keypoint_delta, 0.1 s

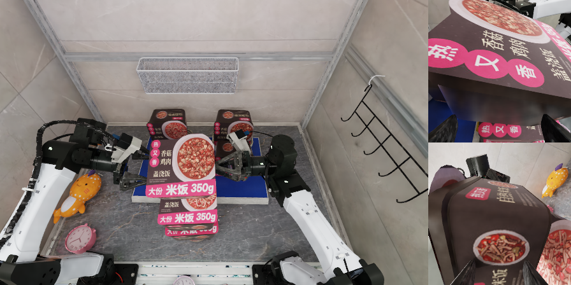R 6 504 327, -100 1 -4, -1 95 31, 49. L -182 501 324, 95 32 2, 4 -6 -100, 83. Camera 875, 0 77 64, 100 0 0

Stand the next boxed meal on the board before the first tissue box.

R484477516503509478498487504 L500481514499494490516444496
